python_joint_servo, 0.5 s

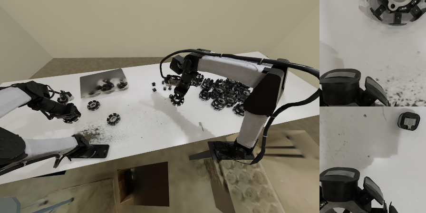R joints 42 118 107 -74 -1 -15, 304 -117 131, 4 8 -100, 85 -53 -1, 34. L joints 36 71 48 -58 6 23, 189 518 95, 19 2 -98, 22 -98 2, 35. Camera -61 1 573, 54 1 -84, 0 -100 -1
right.servo_j([0.734, 2.051, 1.864, -1.300, -0.022, -0.270])
right.gripper.move(0.034)
left.servo_j([0.622, 1.242, 0.837, -1.009, 0.097, 0.400])
left.gripper.move(0.035)

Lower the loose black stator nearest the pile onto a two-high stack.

right.servo_j([0.526, 1.856, 1.690, -1.265, -0.045, -0.360])
right.gripper.move(0.000)
left.servo_j([0.218, 1.093, 0.781, -1.037, 0.055, 0.194])
left.gripper.move(0.000)
